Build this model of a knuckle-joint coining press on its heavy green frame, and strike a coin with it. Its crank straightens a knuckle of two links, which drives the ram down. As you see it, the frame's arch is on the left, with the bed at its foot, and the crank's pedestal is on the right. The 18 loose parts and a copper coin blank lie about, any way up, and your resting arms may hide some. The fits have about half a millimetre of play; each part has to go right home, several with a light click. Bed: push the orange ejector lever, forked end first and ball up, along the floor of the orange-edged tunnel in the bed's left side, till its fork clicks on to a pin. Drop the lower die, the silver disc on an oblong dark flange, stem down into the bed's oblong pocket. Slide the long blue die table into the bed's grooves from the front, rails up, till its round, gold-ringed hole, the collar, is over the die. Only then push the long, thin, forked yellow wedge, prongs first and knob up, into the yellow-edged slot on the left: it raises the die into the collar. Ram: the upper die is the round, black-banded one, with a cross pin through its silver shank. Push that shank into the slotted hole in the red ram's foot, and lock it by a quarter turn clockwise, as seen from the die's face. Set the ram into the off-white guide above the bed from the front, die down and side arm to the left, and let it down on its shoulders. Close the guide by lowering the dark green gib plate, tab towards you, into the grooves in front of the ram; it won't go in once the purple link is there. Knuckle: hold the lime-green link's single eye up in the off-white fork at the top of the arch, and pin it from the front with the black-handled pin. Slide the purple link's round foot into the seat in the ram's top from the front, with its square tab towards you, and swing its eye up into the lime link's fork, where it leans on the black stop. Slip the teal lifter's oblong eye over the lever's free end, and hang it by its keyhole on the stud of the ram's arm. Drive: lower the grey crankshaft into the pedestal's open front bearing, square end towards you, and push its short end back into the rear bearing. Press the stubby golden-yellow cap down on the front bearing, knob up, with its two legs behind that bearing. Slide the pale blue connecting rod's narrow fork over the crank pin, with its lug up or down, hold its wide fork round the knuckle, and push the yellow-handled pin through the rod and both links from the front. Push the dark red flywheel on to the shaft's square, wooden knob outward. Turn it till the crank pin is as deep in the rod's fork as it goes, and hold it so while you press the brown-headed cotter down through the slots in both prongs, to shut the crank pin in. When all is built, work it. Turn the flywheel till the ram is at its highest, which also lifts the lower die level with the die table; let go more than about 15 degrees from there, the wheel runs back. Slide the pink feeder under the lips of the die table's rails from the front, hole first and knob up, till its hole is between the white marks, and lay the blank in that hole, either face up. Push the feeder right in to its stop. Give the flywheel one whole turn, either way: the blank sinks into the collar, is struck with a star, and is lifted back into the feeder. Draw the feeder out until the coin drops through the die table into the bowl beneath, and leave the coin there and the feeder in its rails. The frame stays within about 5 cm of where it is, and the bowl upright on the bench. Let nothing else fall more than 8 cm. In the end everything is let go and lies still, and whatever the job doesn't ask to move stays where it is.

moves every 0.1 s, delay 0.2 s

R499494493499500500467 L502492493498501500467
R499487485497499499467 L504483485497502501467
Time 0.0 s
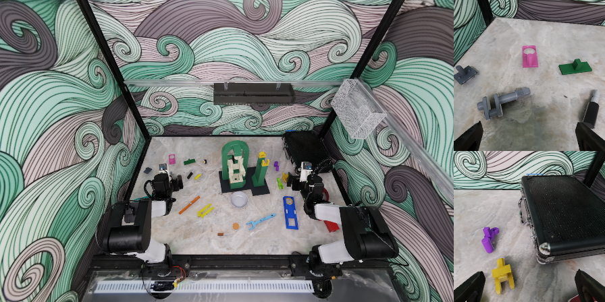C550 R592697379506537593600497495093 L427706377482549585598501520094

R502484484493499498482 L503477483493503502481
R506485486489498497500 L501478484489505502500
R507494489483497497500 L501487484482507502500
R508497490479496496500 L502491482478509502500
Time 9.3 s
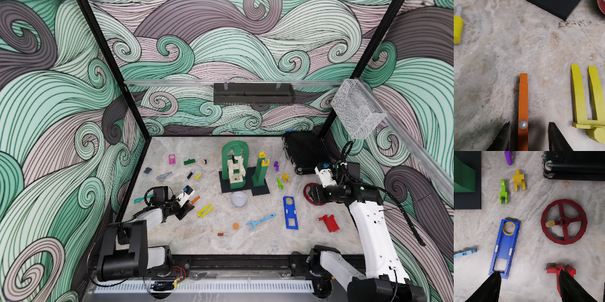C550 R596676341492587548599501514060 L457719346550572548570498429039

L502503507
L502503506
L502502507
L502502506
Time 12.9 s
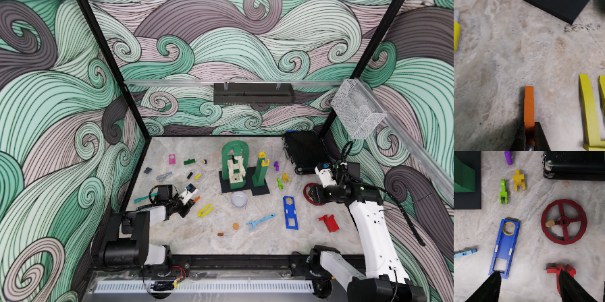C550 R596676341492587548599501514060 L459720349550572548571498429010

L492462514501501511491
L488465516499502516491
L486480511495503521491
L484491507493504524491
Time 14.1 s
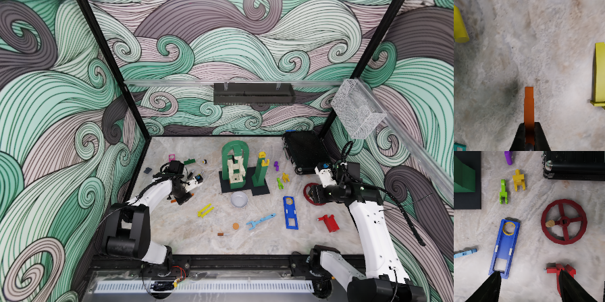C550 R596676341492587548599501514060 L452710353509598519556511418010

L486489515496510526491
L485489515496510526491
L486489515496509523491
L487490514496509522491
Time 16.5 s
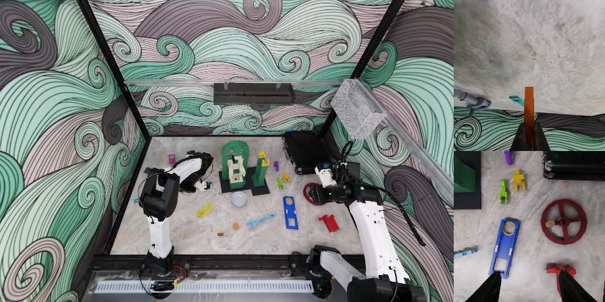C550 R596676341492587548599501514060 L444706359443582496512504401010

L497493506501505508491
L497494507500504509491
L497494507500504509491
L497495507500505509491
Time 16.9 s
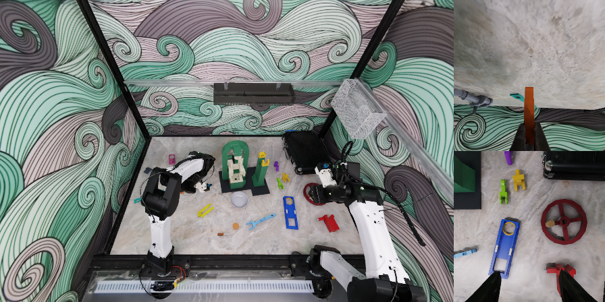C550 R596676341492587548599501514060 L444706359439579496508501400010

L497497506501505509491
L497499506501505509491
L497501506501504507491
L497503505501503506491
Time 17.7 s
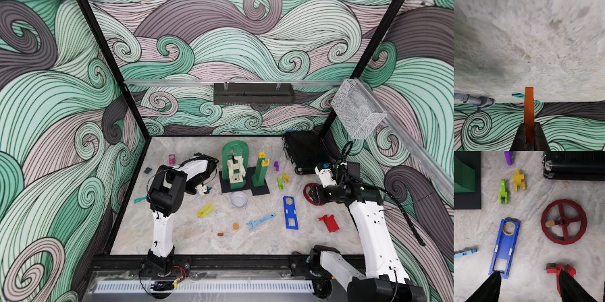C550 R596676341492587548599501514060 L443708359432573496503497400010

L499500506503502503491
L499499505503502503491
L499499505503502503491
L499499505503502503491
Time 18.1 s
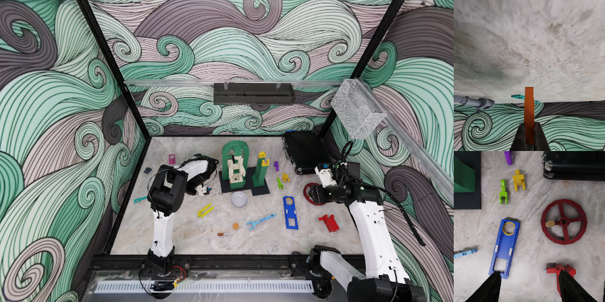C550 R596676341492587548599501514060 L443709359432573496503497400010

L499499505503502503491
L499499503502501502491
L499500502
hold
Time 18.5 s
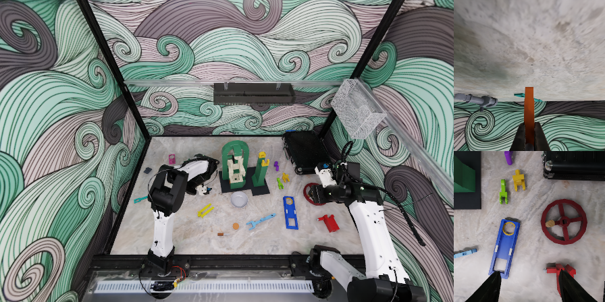C550 R596676341492587548599501514060 L443709360430571499501499400010

hold
hold
hold
L499503499
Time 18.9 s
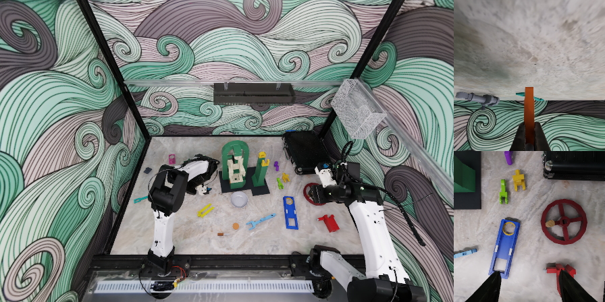C550 R596676341492587548599501514060 L443709361430571499501499400010

L499506500500499499491
L499506500
L499507501
L499507500500499498491
L499507500
L500506500500499497491
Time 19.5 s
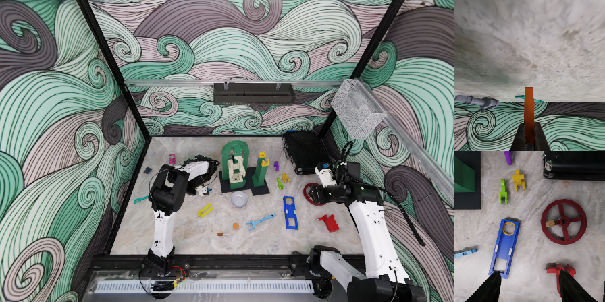C550 R596676341493587548599501514060 L443711361430571499501500400010

L501505501
L501503500
L500502500
L500502500
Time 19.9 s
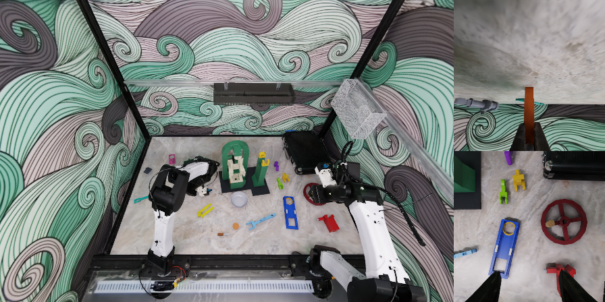C550 R596676341492587548599501514060 L443712361430571500501500400010

L500502500
L500502500
L500502500
L501502500
L501502500
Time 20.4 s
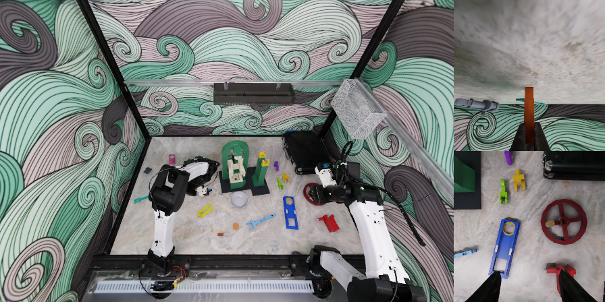C550 R596676341493587548599501514060 L443712361430571500500500400010

L501502500
L502502500
L502502500
L502502500
L501501500500499499491
L500500500500500500491
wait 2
L500500500500500500521
L500500500500500500521
L500500500500500501517
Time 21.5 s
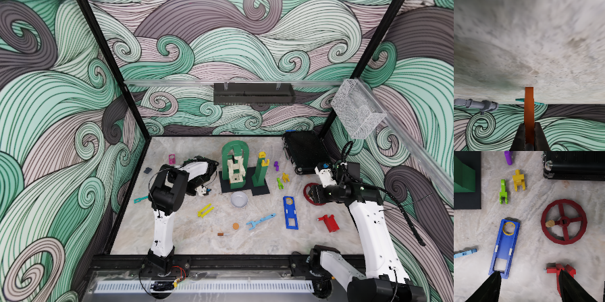C550 R596676341493587548599501514060 L442712361431572499501499400013

L498497500500502503500
L497496500500502504500
L497496500500502504500
L497496500500502504500
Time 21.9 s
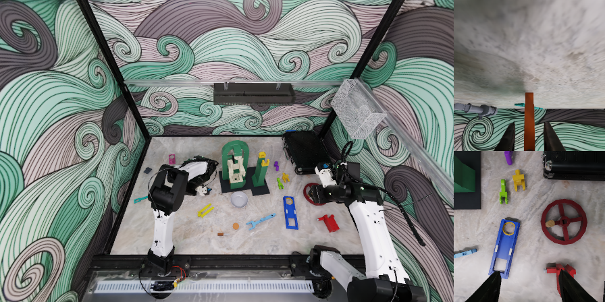C550 R596676341493587548599501514060 L443713361433574498503500400029

L497496499500501503500
L497497499
L498498499
L499498498
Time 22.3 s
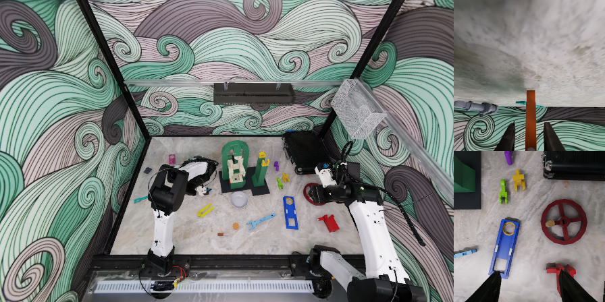C550 R596676341493587548599501514060 L442712361431573499502500400029

L500499498
hold
hold
hold
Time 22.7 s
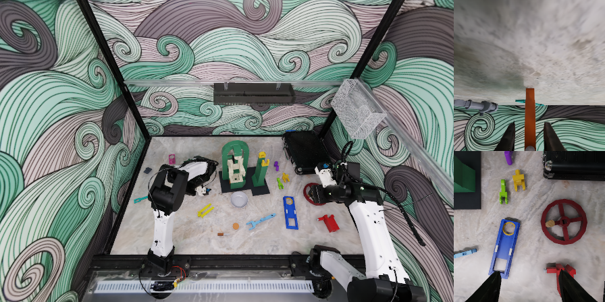C550 R596676341493587548599501514060 L442712361430572499501500400029

hold
L503498500
L505497500
L507494500500501500500
L510492502
L512489503
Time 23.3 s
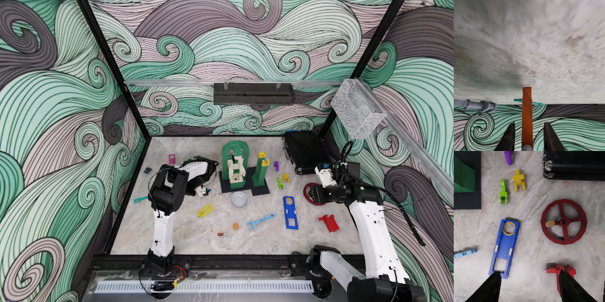C550 R596676341493587548599501514060 L442712360430571498501498400029

L514487504
L514486503
L515486501
L518477497503500496509
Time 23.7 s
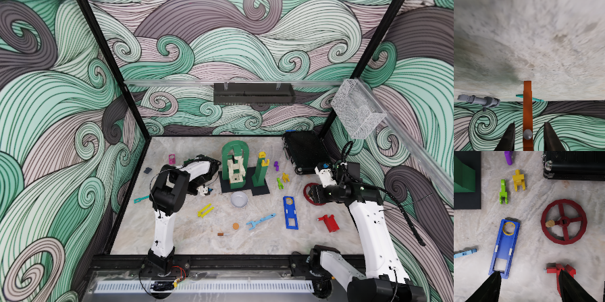C550 R596676341493587548599501514060 L445708361430571500499499400029

L521469493504501493509
L521463487508504487505
L520457484512506482500
L516458486512506477500
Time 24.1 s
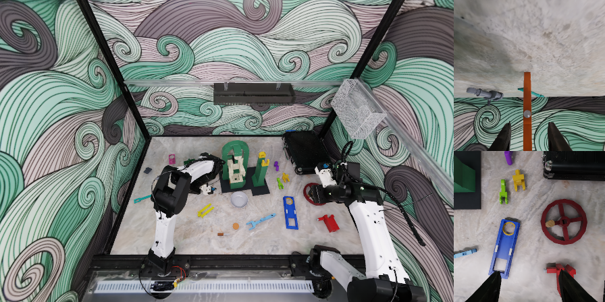C550 R596676341493587548599501514060 L450702359431573503496501400038

L516465491509505474500
L508477505503503474500
L500484515499502474500
L492491520496499479500
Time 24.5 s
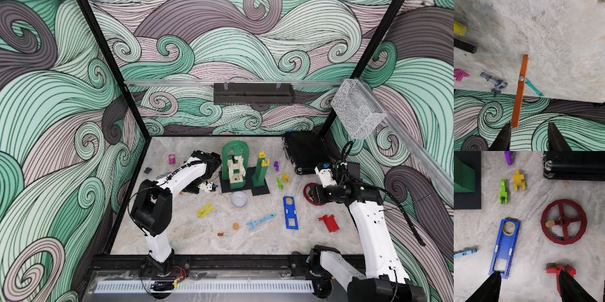C550 R596676341493587548599501514060 L453688354448584514493512401038

L494494520496499484500
L499497515496501489500
L500502510494501492500
L501502507495501494500
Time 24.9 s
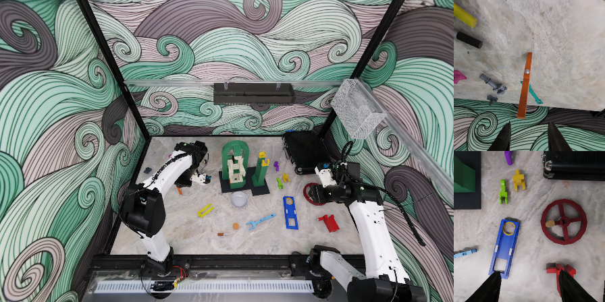C550 R596676341493587548599501514060 L447686359460591508500508400038

L498499507497500494500
L498496507498499494500
L497495507498499493500
L497495507498499493500
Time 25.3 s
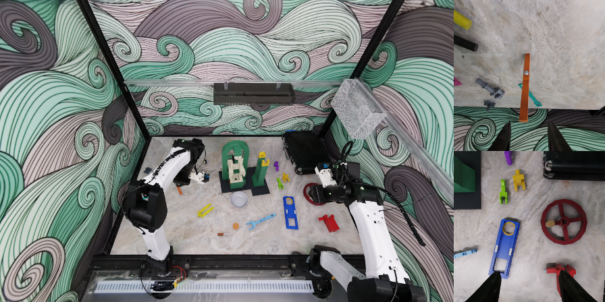C550 R596676341493587548599501514060 L446687359462592502500502400038

L499496506499500493500
L502498506500500494500
L505499506500501495500
L505499507501501496500
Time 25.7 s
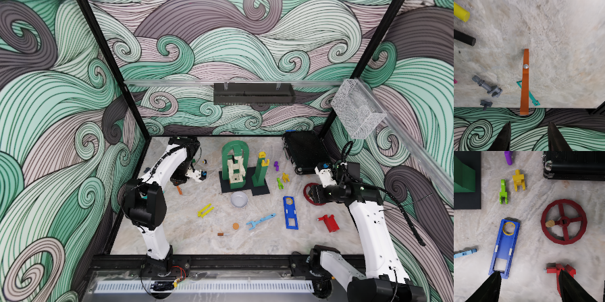C550 R596676341493587548599501514060 L443685359464593499502499400038

L505499507502501496500
L505499507502501496500
L504499507502500497500
L503499506502500497500
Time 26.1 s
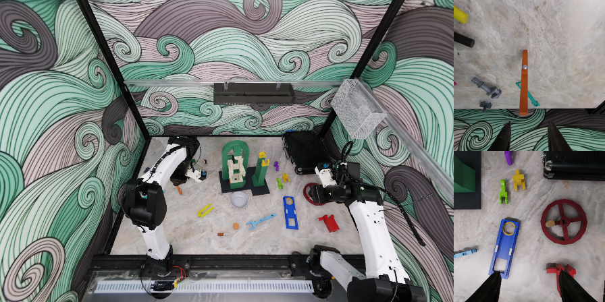C550 R596676341493587548599501514060 L444686359465594498501498400038

L502500504
L501501503
L501500502
hold
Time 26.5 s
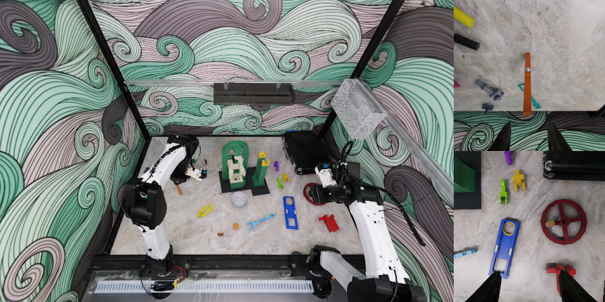C550 R596676341493587548599501514060 L445685360468595499501499400038

hold
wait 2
L497505500
L495510500
L493514499
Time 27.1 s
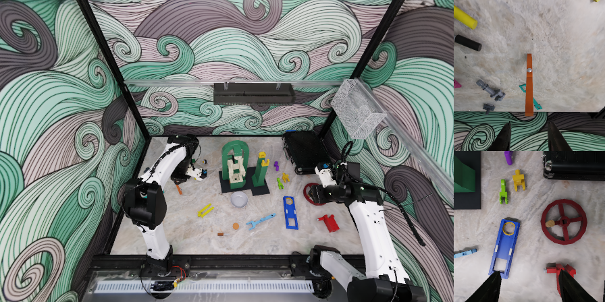C550 R596676341493587548599501514060 L445685361468595500501500400038

L492516497
L494512498
L496509499
L497509498
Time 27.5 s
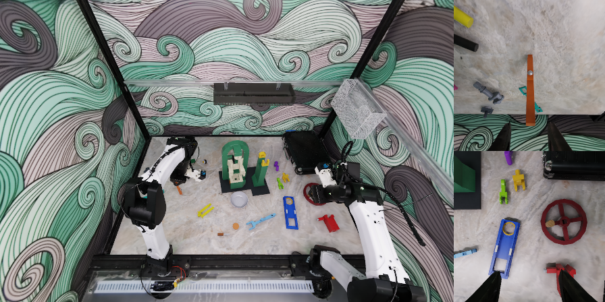C550 R596676341493587548599501514060 L443690361468595499502500400038

L497508497
L496507496
L496506497
L497505496
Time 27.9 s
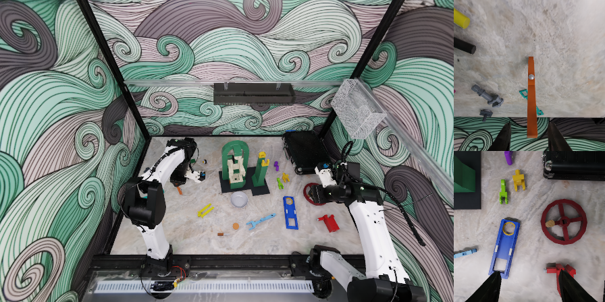C550 R596676341493587548599501514060 L442692362468595500501500400038

L497504496
L498502496
L498501496
L498501495
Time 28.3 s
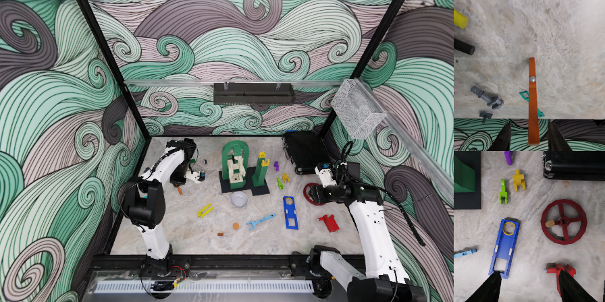C550 R596676341493587548599501514060 L442693362468595500501500400038

L498501495
L498500496
L499497498
L500496499
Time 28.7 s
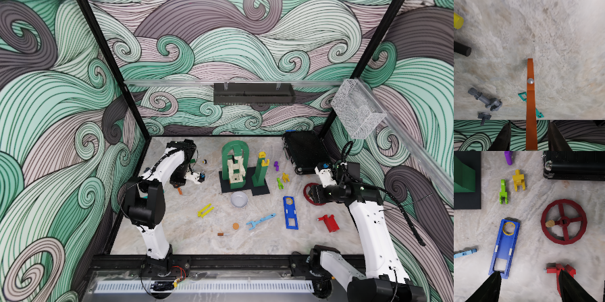C550 R596676341493587548599501514060 L441695361468595499501499400038

L500497499
hold
hold
hold
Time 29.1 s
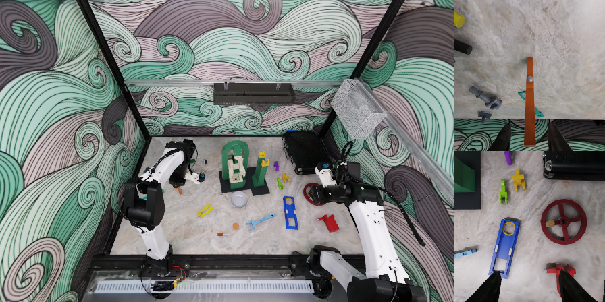C550 R596676341493587548599501514060 L441693361468595500501500400038

hold
L500500500500501500462
L500500500500501500462
L500500500500501500483
L500500500500500500492
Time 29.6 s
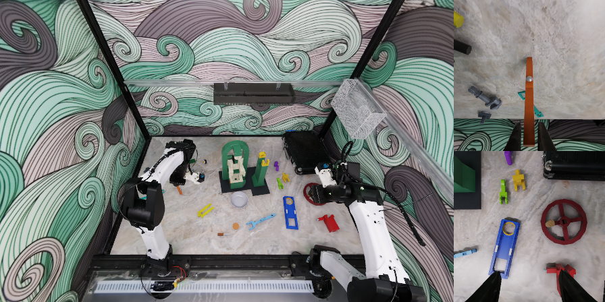C550 R596676341493587548599501514060 L441694361468595500501500400010

L500500500500500500491
L500500500500500500491
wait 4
L500498500
L500496500
L500492500
L500487500
L506478501502498496491
L512470503503496491491
L519471503504493484491
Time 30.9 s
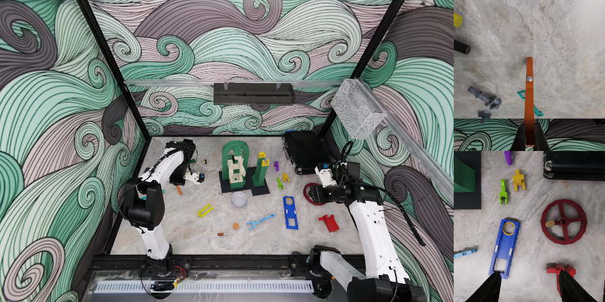C550 R596676341493587548599501514060 L441692361468595500500500400010

L525476501504490479491
L528483499503489475491
L531488500502489473491
L532490503502490472491
